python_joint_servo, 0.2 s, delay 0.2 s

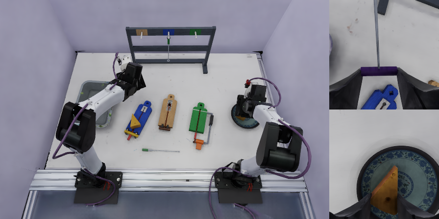R joints -12 84 43 -16 -1 -2, 312 -363 39, 52 -9 -85, -16 -99 1, 41. L joints -24 100 70 -15 -25 -34, 434 165 113, 75 12 -65, 28 -95 14, 55. Camera -148 8 966, 46 1 -89, 0 -100 -1
right.servo_j([-0.206, 1.474, 0.752, -0.280, -0.026, -0.041])
right.gripper.move(0.041)
left.servo_j([-0.413, 1.742, 1.217, -0.254, -0.439, -0.594])
left.gripper.move(0.055)

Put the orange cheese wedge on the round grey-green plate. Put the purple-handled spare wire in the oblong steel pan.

right.servo_j([-0.206, 1.479, 0.763, -0.282, -0.033, -0.041])
right.gripper.move(0.000)
left.servo_j([-0.334, 1.940, 1.527, -0.768, -0.252, -0.730])
left.gripper.move(0.015)
